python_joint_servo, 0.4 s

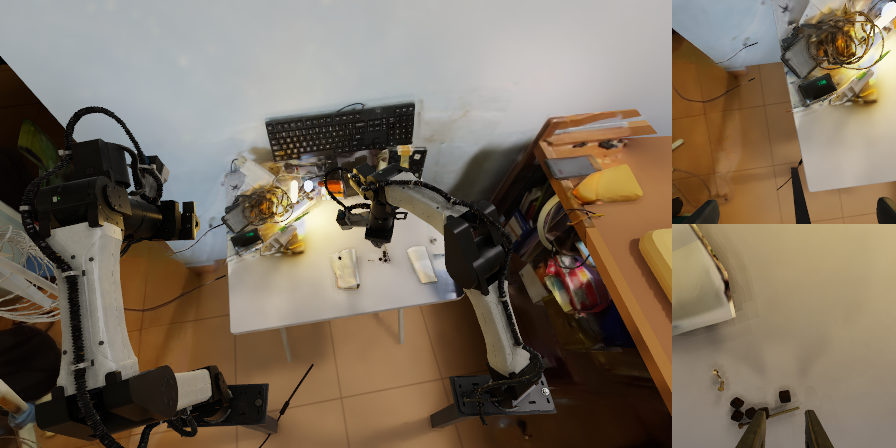R joints 31 133 112 -69 0 -44, 385 -75 36, 0 0 -100, 97 -25 0, 25. L joints 13 77 98 -84 7 11, 275 355 301, 47 -1 -88, 1 -100 2, 94. Camera -106 37 848, 56 0 -83, -3 -100 -2
right.servo_j([0.548, 2.320, 1.960, -1.211, 0.001, -0.767])
right.gripper.move(0.025)
left.servo_j([0.234, 1.346, 1.706, -1.463, 0.122, 0.196])
left.gripper.move(0.094)

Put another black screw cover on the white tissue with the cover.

right.servo_j([0.549, 2.336, 1.965, -1.216, 0.005, -0.762])
